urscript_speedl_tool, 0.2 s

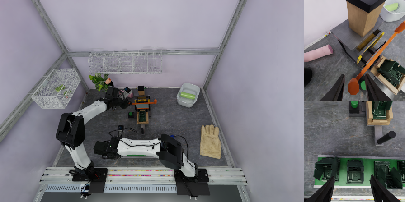R -184 754 286, -2 82 57, 100 0 3, 64. L -188 738 599, 50 67 55, 73 2 -68, 41. Camera 884, -1 77 63, 100 2 0

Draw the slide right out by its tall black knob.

speedl(in_tool([0.003, 0.002, -0.002, 0.00, 0.01, 0.01]), a=5) # right
rq_move(79) # right
speedl(in_tool([-0.005, 0.001, -0.003, 0.00, -0.02, 0.01]), a=5) # left
rq_move(140) # left
